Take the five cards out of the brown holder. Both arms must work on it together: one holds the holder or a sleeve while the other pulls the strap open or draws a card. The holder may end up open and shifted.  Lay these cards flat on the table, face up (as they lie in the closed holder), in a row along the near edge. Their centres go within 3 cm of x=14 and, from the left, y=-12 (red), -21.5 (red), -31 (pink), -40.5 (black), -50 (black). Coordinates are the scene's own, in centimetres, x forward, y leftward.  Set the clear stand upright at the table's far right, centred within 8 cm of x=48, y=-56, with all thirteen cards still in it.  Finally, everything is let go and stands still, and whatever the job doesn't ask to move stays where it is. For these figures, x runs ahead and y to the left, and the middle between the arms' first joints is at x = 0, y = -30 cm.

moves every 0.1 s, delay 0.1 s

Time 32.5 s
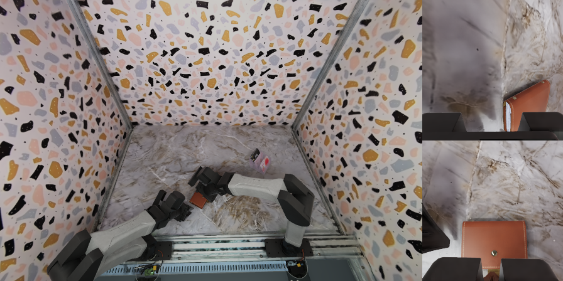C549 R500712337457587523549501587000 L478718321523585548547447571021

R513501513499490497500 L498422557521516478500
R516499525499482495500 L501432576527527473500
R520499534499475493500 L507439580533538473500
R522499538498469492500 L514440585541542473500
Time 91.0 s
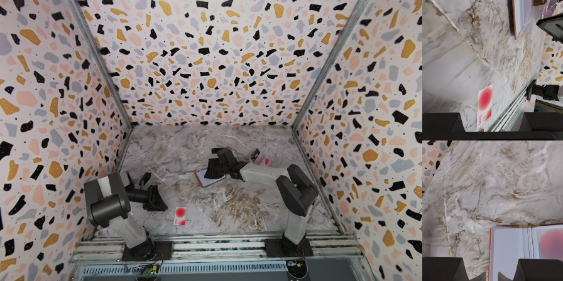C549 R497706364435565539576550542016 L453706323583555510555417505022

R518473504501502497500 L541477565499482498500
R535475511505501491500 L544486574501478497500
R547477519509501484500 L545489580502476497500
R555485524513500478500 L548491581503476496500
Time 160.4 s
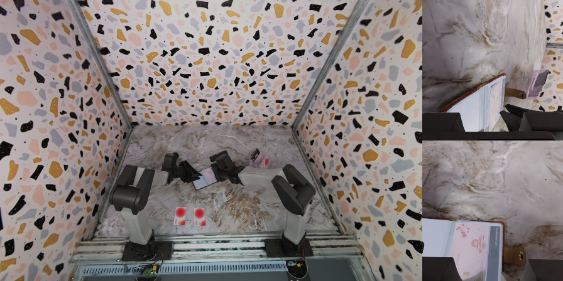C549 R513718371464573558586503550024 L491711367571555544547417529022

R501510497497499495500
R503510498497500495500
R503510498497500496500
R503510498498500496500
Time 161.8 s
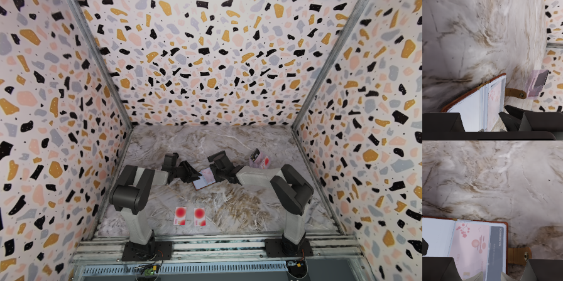C549 R513718371465574557586502551024 L491712367571555543547417529022

R503509498 L504504504500504500500
R504510498 L508508507500506500500
R504509498 L509508508500507500500
R504509498 L511505510501505499500
R504509498 L512500510503504499500
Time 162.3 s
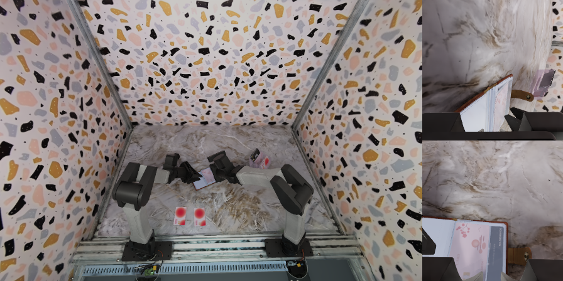C549 R513718371465574557586502551024 L491715367571558540549418530022

R504510498 L512498510503503499500
R504509498 L513499511503503499500
R504509498 L512500512503502499500
R504509498 L511500511503501499500
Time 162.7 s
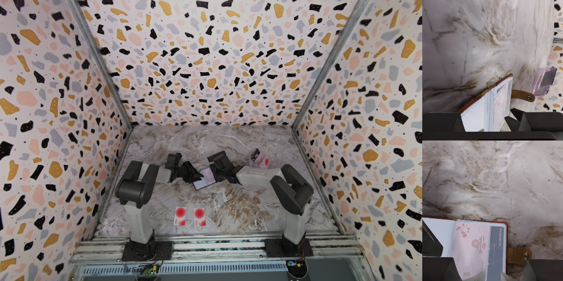C549 R513718371465574557586502551024 L494716368573557538549418529022

R504509498 L511500511503501499500
R504509498 L511500513503500499500
R504509498 L510499514504500499500
R504509498 L508498513504499500500
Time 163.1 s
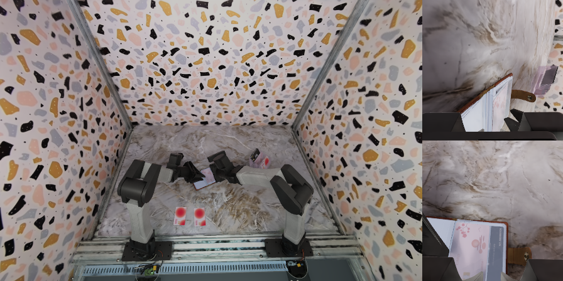C549 R513718371465574557586502551024 L496717368573557537550418529021

R503509498 L506498513504499500500
R504509498 L505497513504499500500
R504509498 L504497514504499500500
R504509498 L504497514504498500500
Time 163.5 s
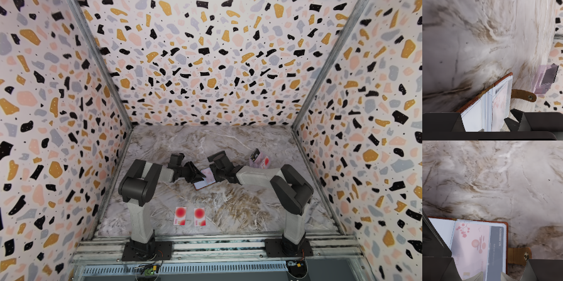C549 R513718371465574557586502551024 L496717368574557536550418528021

R504509498 L503497512504498500500
R504509498 L502497509503499500500
R503509498 L501497506
R504509498 L501498504
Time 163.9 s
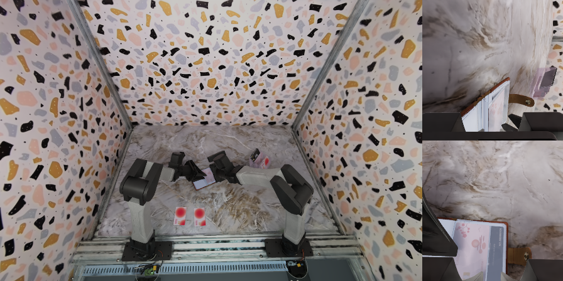C549 R513718371465574557586502551024 L497717371573556539550417527021

R504509498
R504509498
R504509498
R504509498
R504509498 L501500499501500496486
R504509498 L502499498503500493486
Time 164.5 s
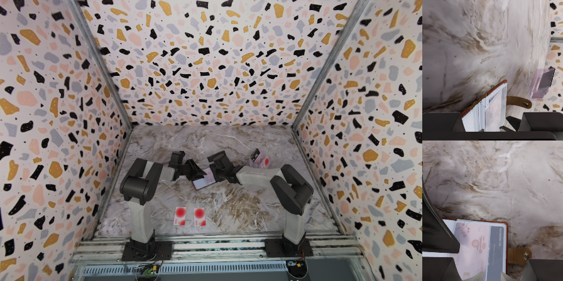C549 R513718371465574557586501550024 L497716372573556540550417526017

R503509497 L503497497505501489500
R502509495498498499500 L504492496507502486500
R502508495498498499500 L503493495507502485500
R503508495498499499500 L503492493507503484500
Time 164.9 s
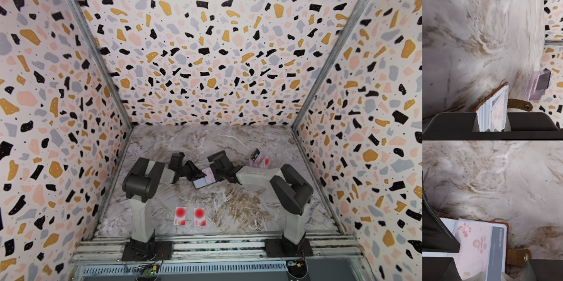C549 R513718372466574558587500550024 L498718373576549543543413523006

R503508495498498499500 L500492493506503486500
R503508494498498499500 L500493493505503488500
R503508494497498499500 L500494493503503491500
R503508494497498499500 L500495494502503493500
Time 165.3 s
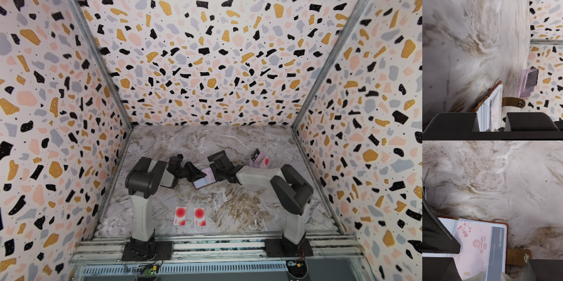C549 R513718372466574558587501550024 L498717373580539546534408518006

R503509494497498499500 L500497494501503495500
R503509494497498499500 L500497494501502496500
R503509494497498499500 L500498494501502497500
R503509494497498499500 L500498494501502497500
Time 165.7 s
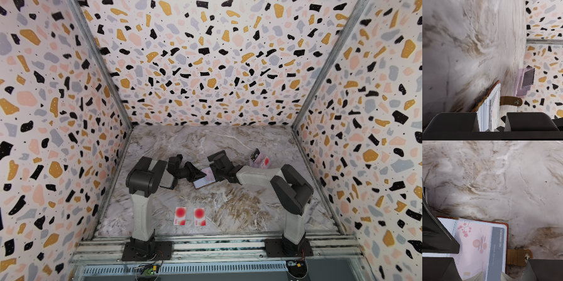C549 R513717372466574558587501550024 L498717373581537545532407518006

R503509494497498499500 L499498494501502497500
R503509494497498499500 L500498494500502498500
R503509494497498499500 L501499494
R503509494497498499500 L501499494
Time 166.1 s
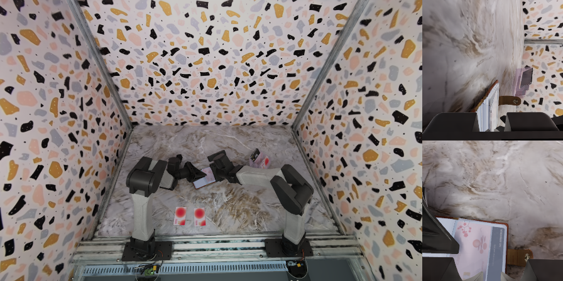C549 R513717372466574558587501550024 L498717373581535546531406516006

R503510494497498498500 L500499494
R503510494497498498500 L501499494
R503509494497498499500 L501499494
R503510494497498499500 L501499495
R503510494497498498500 L501500495
R503510494497498498500 L501499495498502499494
R503510494497498499500 L501499495498502499494
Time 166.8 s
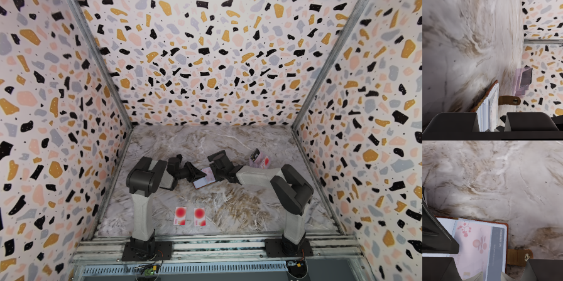C549 R513717372466574558587501550024 L498717372581535546531406516004

R505510494497498498500 L498497495
R507510495497499498500 L495496496
R507510496497499498500 L492496495
R508510496497499498500 L490495492
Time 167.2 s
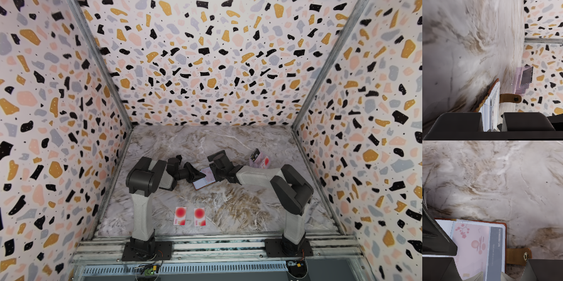C549 R513717372466574558587501550024 L497717371582535545531406517001

R508510496497499498500 L489494493
R509510496497499498500 L489494495
R509510496498499497500 L492494499
R509509496498499497500 L493494503503498502499
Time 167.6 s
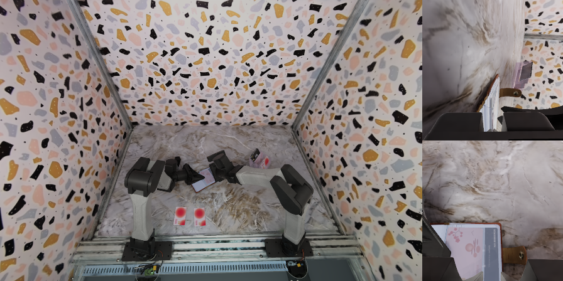C549 R512717371464574557586502551024 L496717368584534541529406519001

R509509496498500497500 L494494505503497503499
R509509496498500497500 L494494506504497503499
R509508496498500497500 L494494507504497503499
R509509496498500497500 L494494507504497503499
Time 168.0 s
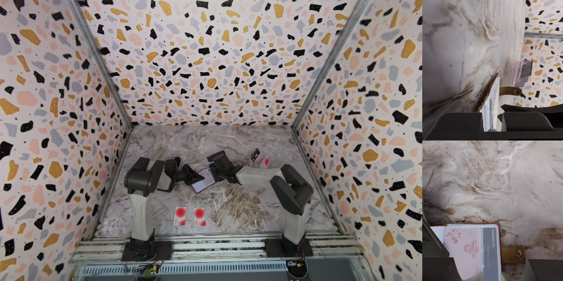C549 R512718371464574557586502551024 L496717367585534541529406519001

R509508497498500497500 L495494507504497503499
R509508497498500497500 L496494509504497502499
R510508497498500497500 L497495510504497502499
R510508497498500497500 L499496510504497501499
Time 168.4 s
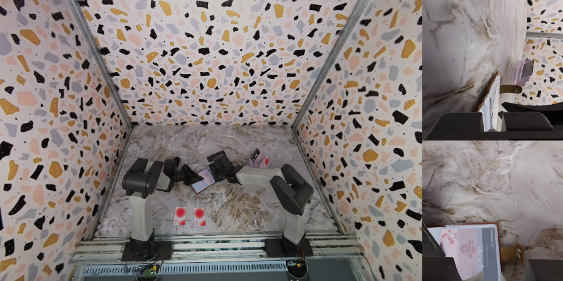C549 R511717371464574557586503551024 L494716367584536541530407519001

R510509496498500497500 L499497510504497501499
R510509496498500497500 L499497509504497501499
R510509496498500496500 L499497509504498501499
R510509496498500496500 L500497508504498500499
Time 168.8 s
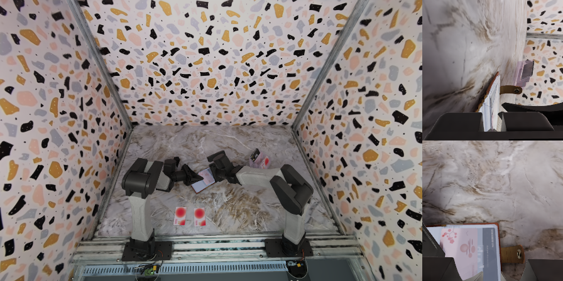C549 R511717371463573557586503551024 L494716367584536541531407519001

R510509496498500496500 L500497507503498500499
R510509495497500496500 L500497506503499500499
R510509495497500496500 L500497505
R509509494497500496500 L501498504
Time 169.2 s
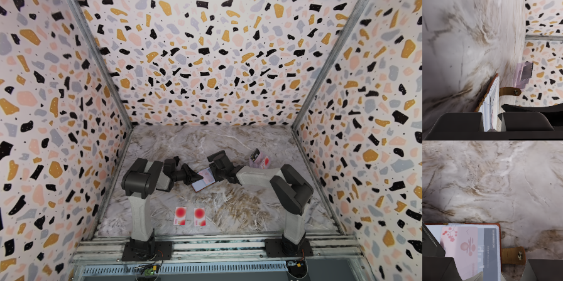C549 R512717372463573558586503551024 L494716368583536543531407518001

R509509494497500496500 L501498503
R509509494497500496500 L501498503
R509509494497500496500 L500498503
R509509494497500496500 L500498503
R509509494497500496500 L501499502
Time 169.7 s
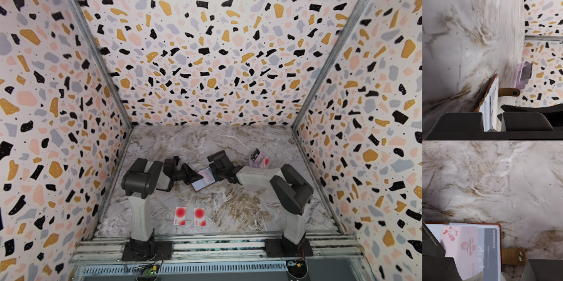C549 R512717372463573558586503551024 L494716368583535544531406517001

R509509493497500496500
R509509493497500496500
R509509493497500496500
R509509493497500496500
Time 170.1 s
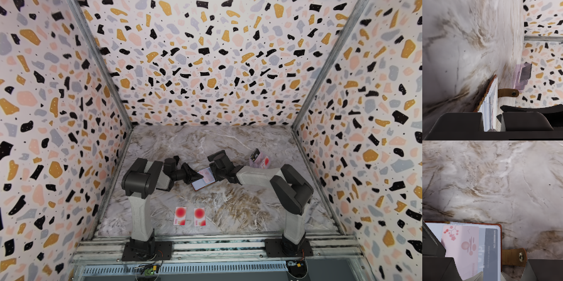C549 R512717372463572558586502551024 L494715369583535544531406516001

R509509492496500496500
R508509492496500496500 L500503496
R506507493496500497500 L500504495
R506506493497500497500 L500505494497500500500
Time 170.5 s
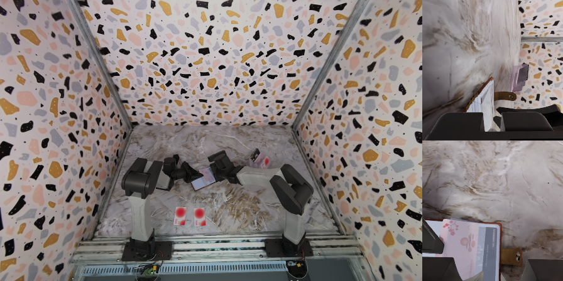C549 R512718372464573558586502551024 L494714370583533545530406514000

R505506493497500497500 L500505494496500500500
R505506493497500497500 L500505494496500500500
R505506494497500497500 L498504493497500500500
R504506495497500498500 L495503491497501500500
R504506494497500498500 L490501488497501500500
R504506495498500498500 L485499485497501500500
R504506495498500498500 L482497481497502500500
R504506495497500498500 L483496479497503500500
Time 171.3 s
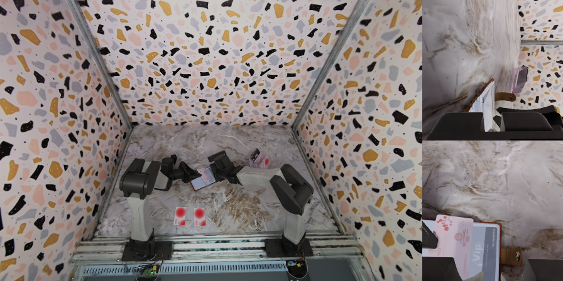C549 R513718372464573558586502551024 L490713370581533548530406515000

R504506495498500498500 L485496477496504502500
R504506495498500498500 L486496476495504503500
R504506495498500498500 L489493477492505508500
R504506495498500498500 L491493477488504512500
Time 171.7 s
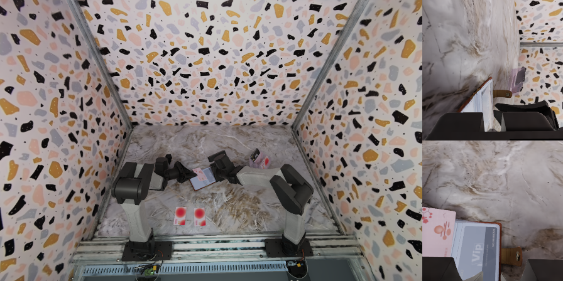C549 R513718372464573558586502551024 L485708368580535549532406514000

R504506495498500498500 L495501480488504511500
R504506495498500498500 L497509485489503508500
R504506495498500498500 L498519486489501506500
R504506495498500498500 L498521486489501505500
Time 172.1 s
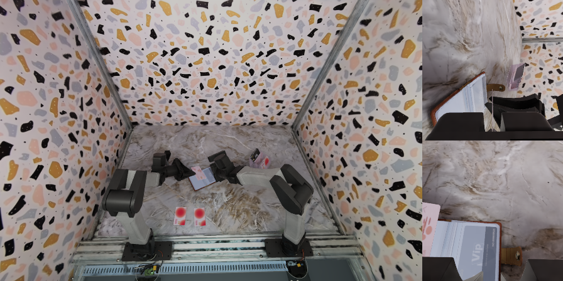C549 R513718372464573558586502551024 L484703366580540545538409515000

R503506495498500498500 L498518490492500504500
R503506495498500498500 L499516491493500504500
R504506495498500498500 L499513493494500503500
R504506495498500498500 L499511495495500502500
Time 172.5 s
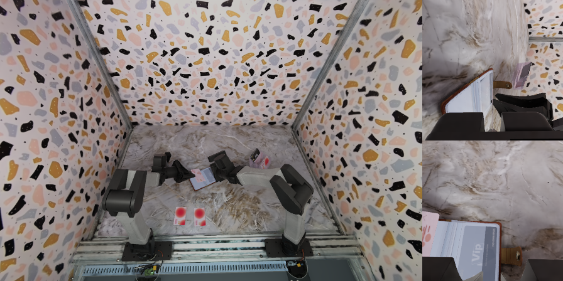C549 R513718372464573558586502551024 L483706365579544543540410519000

R503505495498500498500 L499508497497500501500
R504506495498500498500 L500506498
R504506495498500498500 L500504499
R504506495498500498500 L500503499
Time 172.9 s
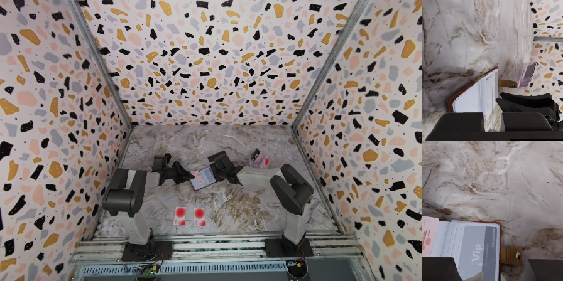C549 R513718372464573558586502551024 L483708364578547542541412522000

R503506495498500498500
R504506495498500498500
R504506495498500498500
R504506495498500498500
R501504495498500498492 L497491490500504501500
R498503496498500498492 L493482480500508502500
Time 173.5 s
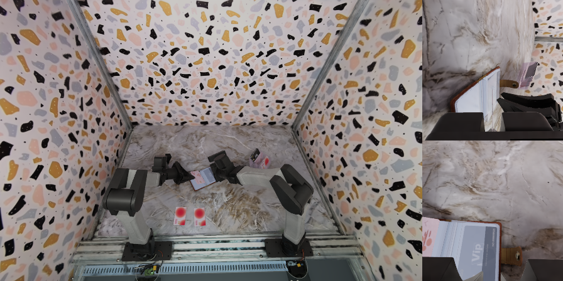C549 R513718372464573558586502551022 L483708363578547542542412522000

R497503495498500498500 L494482459499514502500
R497503496498500498500 L495479444501518502500
R496503495 L506482432502521501500
R495503495 L516491421499523501500
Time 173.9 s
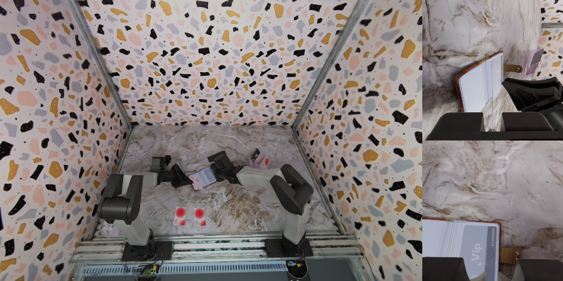C549 R513718372465573558586501550015 L481706354579551533548414518000

R492503494496500502500 L527498418496523501500
R490502494494500506500 L536499420496524501500
R489502493491499510500 L540501435498520501500
R488502493489499514500 L542505450499516501500
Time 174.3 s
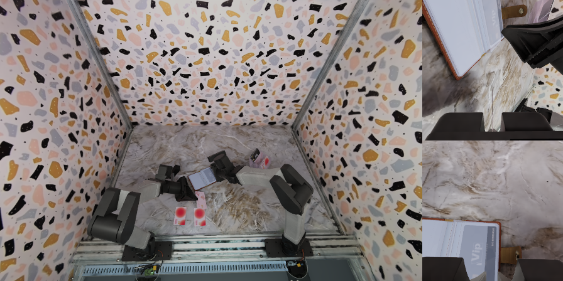C549 R513718372465573558587501550015 L490706330583555511554416507000

R485501491487498518500 L540511470500507501500
R484500491487498520500 L539514487
R485501490487498520500 L534514500503496499500
R484500489488497520500 L531513507503494498500
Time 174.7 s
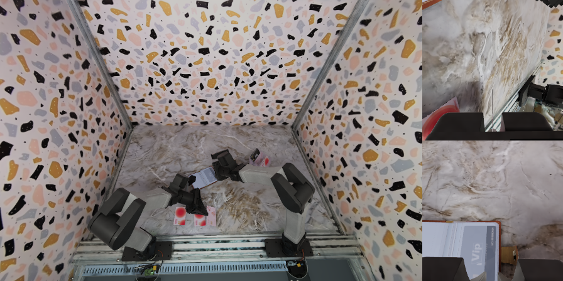C549 R513719372457574551586517548015 L503712316582557497558418501000

R484499490489497519500 L525506511504494497500
R485498491490498519500 L520502511504495497500
R483498490491498517500 L513498509503496497500
R481498489492497515500 L508497507502497497500
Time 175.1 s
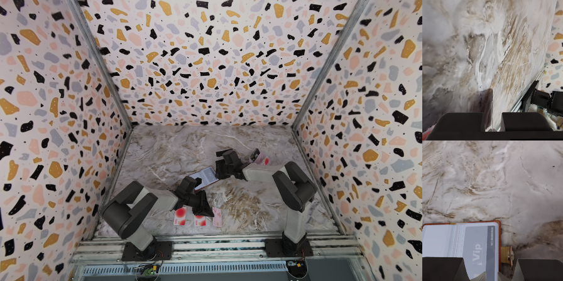C549 R513719372449572546584530546015 L509715317582557500557418502000

R480497488493497514500 L505496506502497498500
R479496487492497515500 L504496504501498498500
R479493487492497516500 L504496503501498498500
R480491488491497516500 L503496502
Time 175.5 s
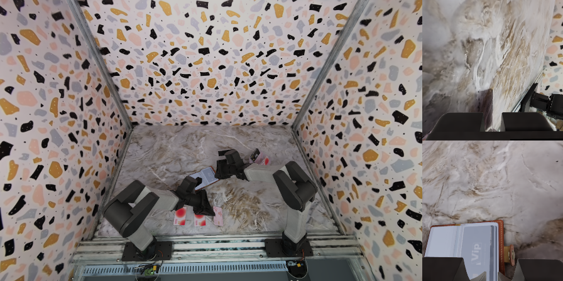C549 R512718371443569544581540543015 L509714318582557502557418502000

R479488487491496516500 L503497502
R477486486491495517500 L501498500
R476483485492495517500
R475480486493495518500
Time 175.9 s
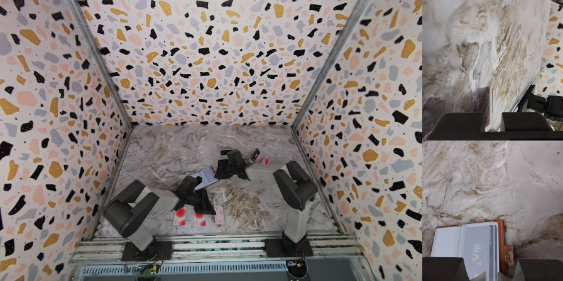C549 R512718370439568540579547539015 L510714319583556503555417502000

R473477487495495516500
R472474488497495514500
R474475491499495512500
R475475494501496511500
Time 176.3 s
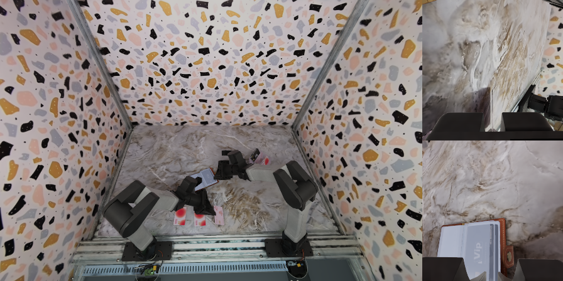C549 R510718368435567536576554536015 L510714319583556503556417502000

R476475495502496510500
R476476496503495510500
R476475497503495510500
R476475497503495510500
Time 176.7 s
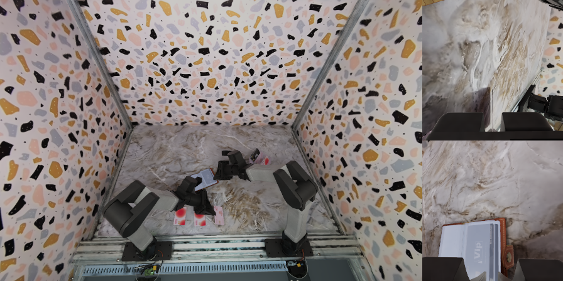C549 R510718367435567535576555534015 L510714319583556503556417502000

R478476498504496509500
R482477503505497508500
R487477509506499508500
R491478514507500507500
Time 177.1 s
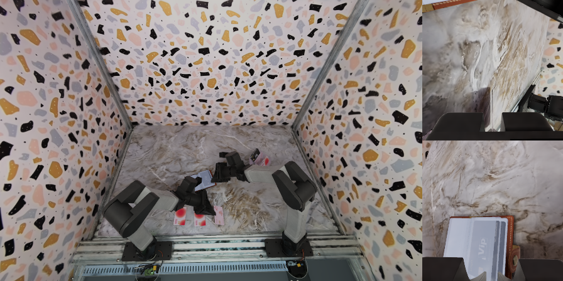C549 R506717362431567529573559536015 L510714319583556503556417502000

R493479517508501506500
R494480517509502505500
R494481517509502505500
R494482516508502505500
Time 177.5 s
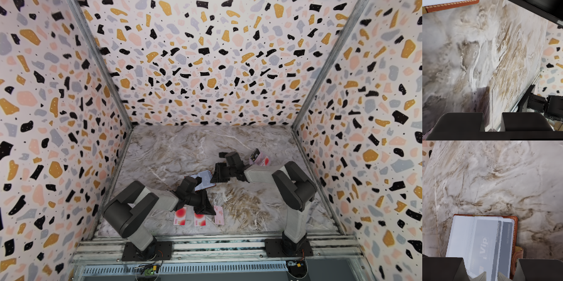C549 R506717362430566528571560536015 L510714319583555503555417502000

R496484514507502504500
R497487510505501502500
R499491507503501501500
R500495505
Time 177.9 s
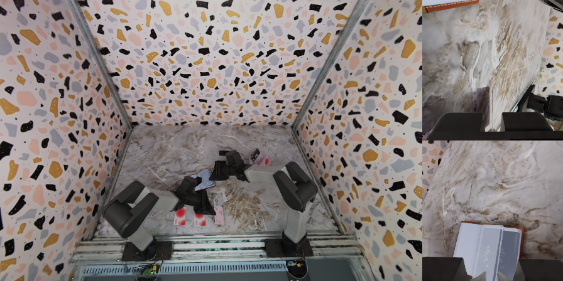C549 R504713365428561532569561539015 L510714319583555503555417502000

R502500503
R503503501
R503503500
R502503500
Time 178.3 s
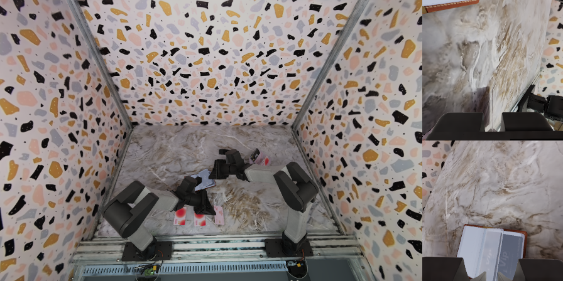C549 R503711366427560533568561540015 L510714319583555503555417502000

R502503500
R502503500
R502503499
R501502499
R501502499
R501502499
R501503498
R501503498
R501503498
R501503498
R501503498
R501502498
R501502498
R500502499
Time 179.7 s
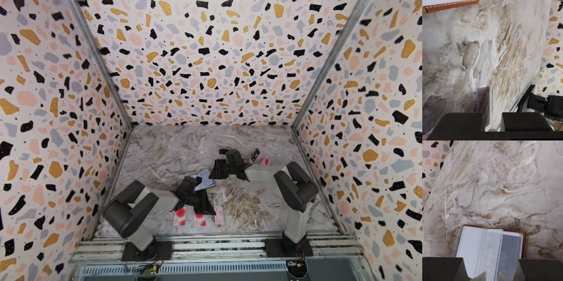C549 R504712366427560533569561539015 L510714319583555503555417502000

hold
hold
hold
hold
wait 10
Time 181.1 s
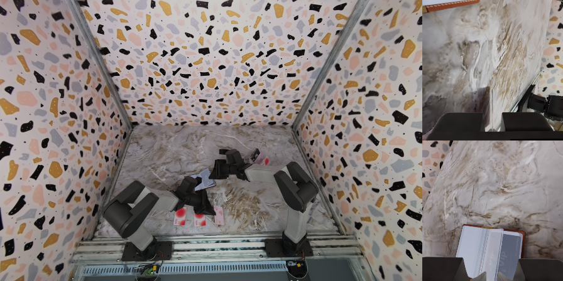C549 R504712365428561533569561539015 L510714319583556503556417502000

hold
hold
hold
hold
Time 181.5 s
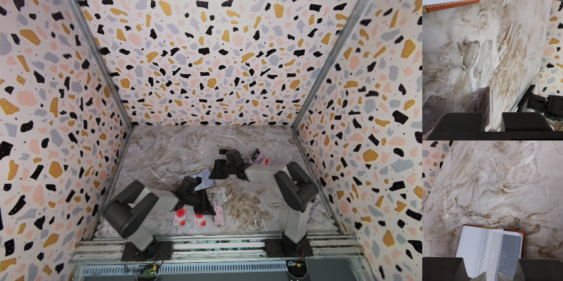C549 R504712365428561533569561539015 L510714319583556503556417502000

hold
hold
hold
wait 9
R503500501500500500508 L500501500500500500522
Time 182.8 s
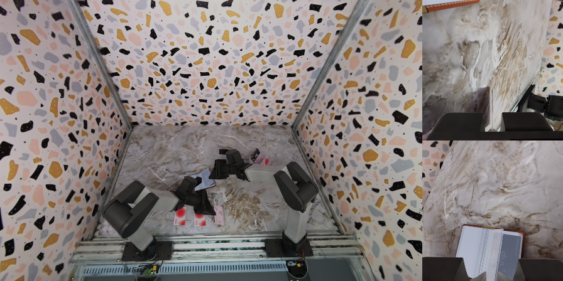C549 R504712365428561533569561539015 L510714319583556503556417502000

R505499502500500500508 L500501500500500500522
R509500502502502497505 L499504500500500500517
R513502501503504495500 L497506500
R516501500506507490500 L491506500
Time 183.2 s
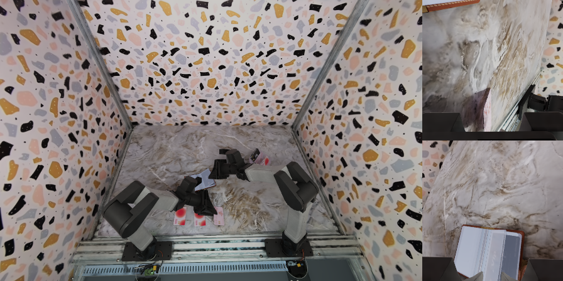C549 R504712366428561534569560539024 L510714318583556503556417502022

R519499497508509485500 L486505501
R522494495510511480500 L478501501
R519486493511511477500 L473496501
R516490492510512478500 L465483500501500498500
